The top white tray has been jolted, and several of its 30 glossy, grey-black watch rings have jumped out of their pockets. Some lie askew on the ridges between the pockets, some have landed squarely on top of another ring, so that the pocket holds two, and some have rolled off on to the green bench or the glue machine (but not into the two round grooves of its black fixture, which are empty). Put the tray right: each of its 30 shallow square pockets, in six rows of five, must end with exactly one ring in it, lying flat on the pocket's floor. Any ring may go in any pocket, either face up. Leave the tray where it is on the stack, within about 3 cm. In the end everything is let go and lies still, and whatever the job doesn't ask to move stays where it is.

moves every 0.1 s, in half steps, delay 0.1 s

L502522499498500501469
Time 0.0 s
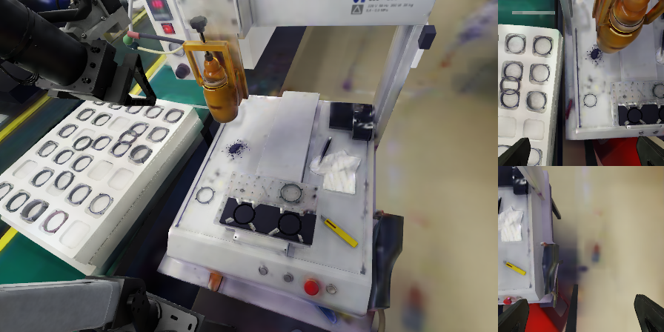C554 R583554278516587546595499469092 L446556327515590542594500466092

L505546497498502501469
L509566496496502501485
L508566492498504501500
L509566490500504502500
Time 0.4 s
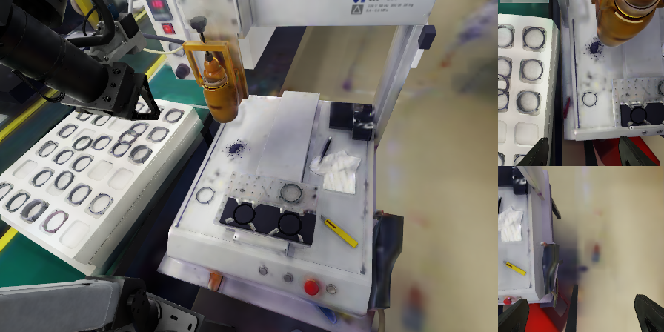C554 R583554278516587546595499469092 L447567327515592537593499464061

L509566490499502504500
L509568490497502503500
L508568492497502503500
L508570494498502501500
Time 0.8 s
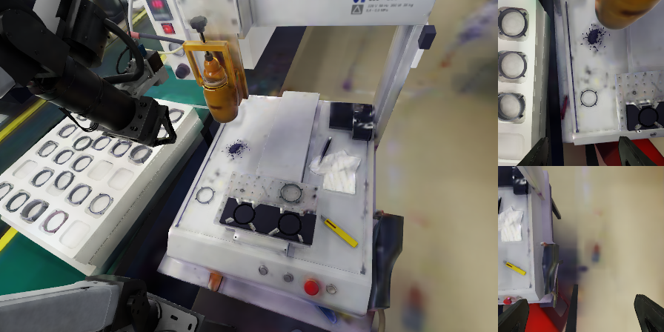C554 R583554278516587546595499469092 L449581326514593533592499462061

L508570494498502501500
L508570492498502501500
L510570492497502503500
L510570494
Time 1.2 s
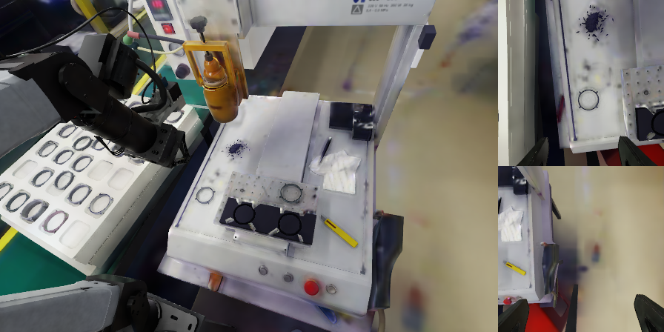C554 R583554278516587546595499469092 L451595325514594530591500459061

L507574496497500503500
L506578493493500502500
L508582494491500504500
L505554495493500502500
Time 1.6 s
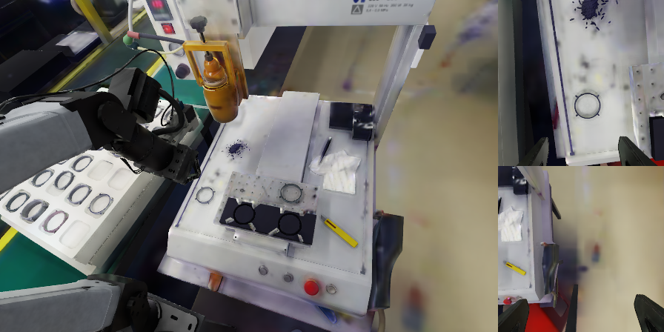C554 R583554278516587546595499469092 L452608324513595528591500458061

L505548495
L506542500500500502500
L505548497495500503500
L503536495
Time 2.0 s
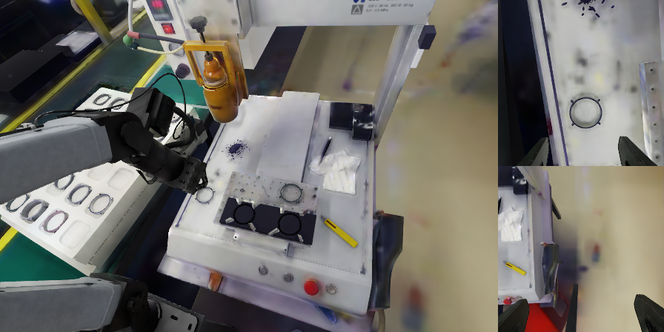C554 R583554278516587546595499469092 L453615324512596526590500457061

L502528499
L504524501
L502524499498500501500
L503524497
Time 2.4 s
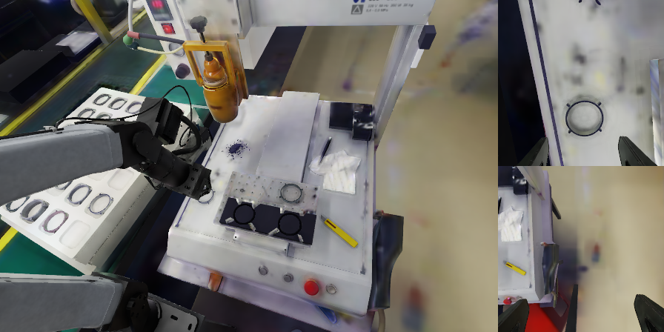C554 R583554278516587546595499469092 L453620323511596524590500456061

L502520500
L502520500
L502518500
L502518499
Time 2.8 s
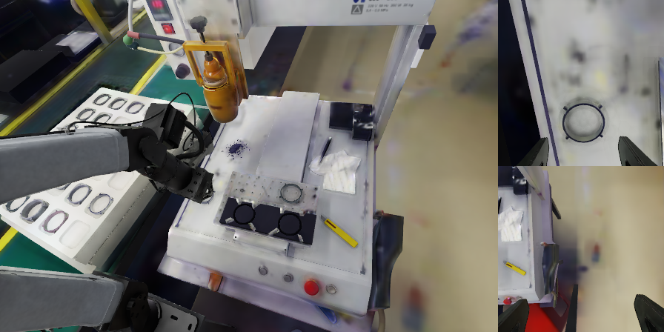C554 R583554278516587546595499469092 L454623323511596524590500456061

L502512500
L502506500
hold
hold
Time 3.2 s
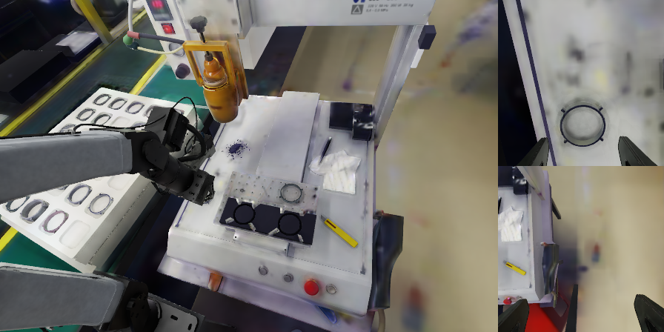C554 R583554278516587546595499469092 L454625323511597523590500456061

hold
hold
hold
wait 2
L500510502
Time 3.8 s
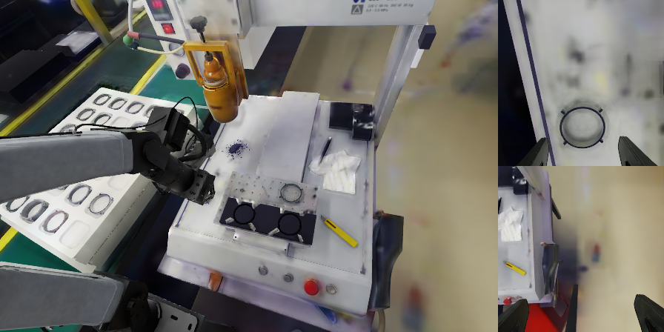C554 R583554278516587546595499469092 L454625323511596524590500456061

L500516506
L499520504
L498516501
L498514500
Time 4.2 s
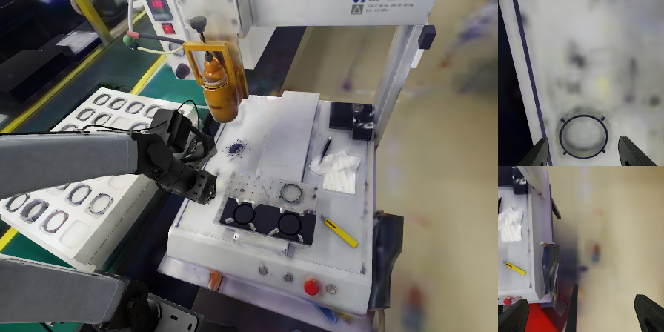C554 R583554278516587546595499469092 L454628324511596524590500457061

L498514500
L499516498
L499516498
L499510498
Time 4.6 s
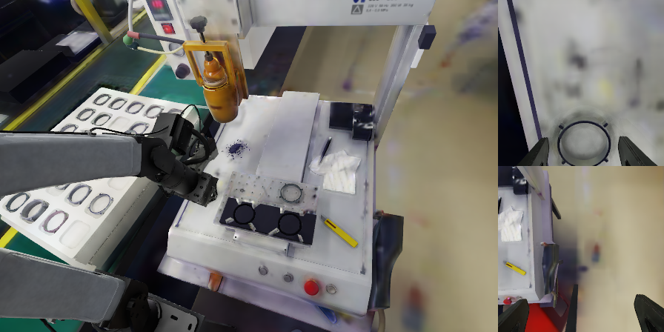C554 R583554278516587546595499469092 L454630324511596524590500457061

L498504500
hold
hold
L498500500500500502478
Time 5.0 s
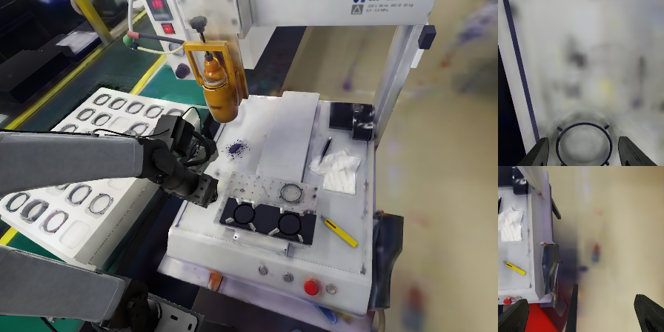C554 R583554278516587546595499469092 L454630324511597524590500457061

L498500500498500501478
L498500500500500500490
L500500502500500500494
L500500500498502500494
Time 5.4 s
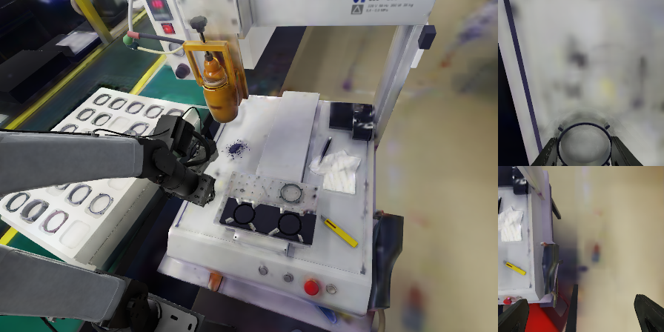C554 R583554278516587546595499469092 L454631324511597524590501457046

L500500500498502500494
L503486511502502499504
L509472523506502500500
L505454512502502499500
L501436504502500500500
L502416509507500498500
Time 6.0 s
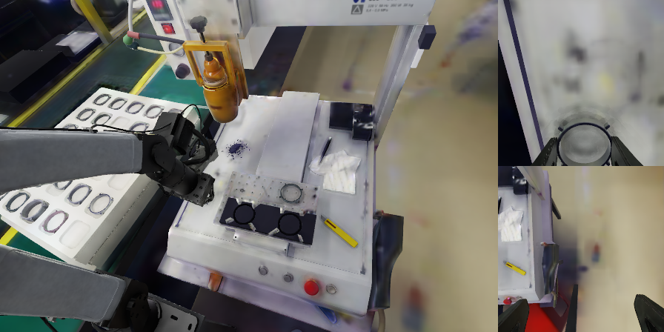C554 R583554278516587546595499469092 L453628321509598517590499457046

L506398524516500496500
L509418531517500496500
L508446527516502496500
L504470517511500497500
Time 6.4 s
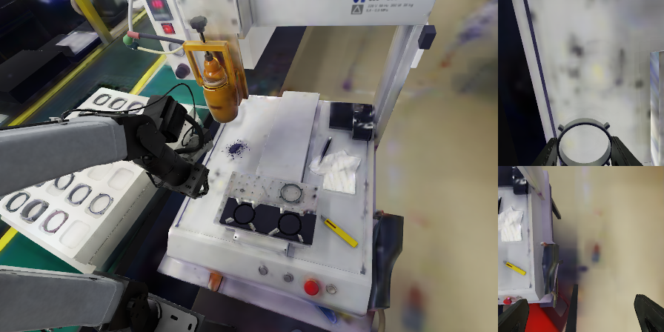C554 R583554278516587546595499469092 L454619322510598520590500457046

L504474516509500498500
L504474516509502498500
L504474516509500496500
L504478516509500498500
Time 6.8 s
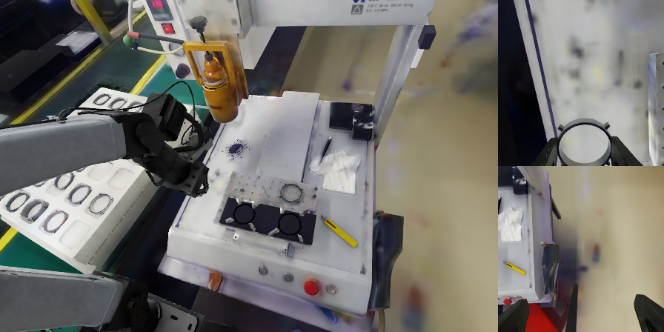C554 R583554278516587546595499469092 L454618323510597520590500457046

L503484511507500498500
L500492506
hold
hold
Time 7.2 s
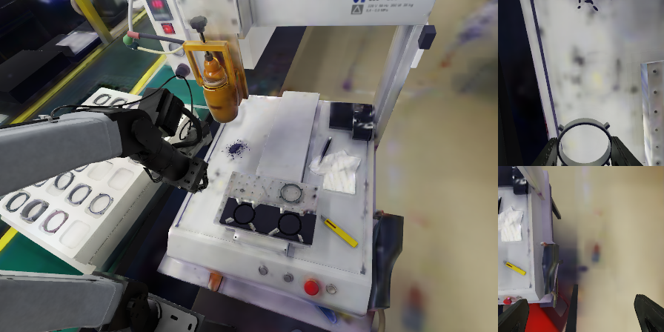C554 R583554278516587546595499469092 L454616324510597523590501457046

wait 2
L500480502
L498460501
L488436505
L481426510502502499500
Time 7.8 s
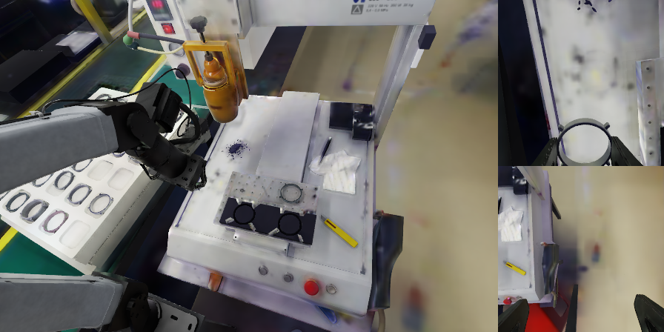C554 R583554278516587546595499469092 L454610324510597522590500457046

L467426514
L460432519
L450444524502506499500
L445454529502508499500
